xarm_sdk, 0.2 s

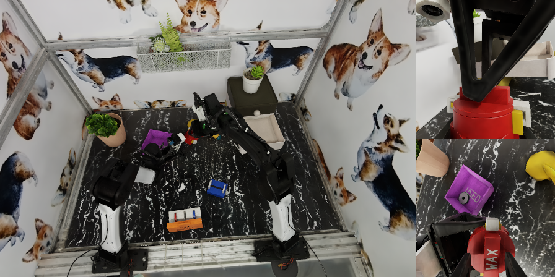R 437 2 198, 32 54 -78, 35 -83 -43, 37. L 441 23 152, 55 -83 7, -79 -55 -27, 56. Camera -110 -26 954, 56 -3 -83, -6 -100 -1
right.set_servo_cartesian([436.7, 2.1, 198.1, -150.9, -27.0, 8.8])
right.set_gripper_position(335)
left.set_servo_cartesian([440.9, 23.4, 151.9, -75.2, -73.7, -160.5])
left.set_gripper_position(513)

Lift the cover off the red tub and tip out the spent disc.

right.set_servo_cartesian([439.5, 3.1, 190.3, -150.9, -26.5, 7.6])
right.set_gripper_position(330)
left.set_servo_cartesian([440.9, 23.4, 151.9, -75.2, -73.6, -160.5])
left.set_gripper_position(388)
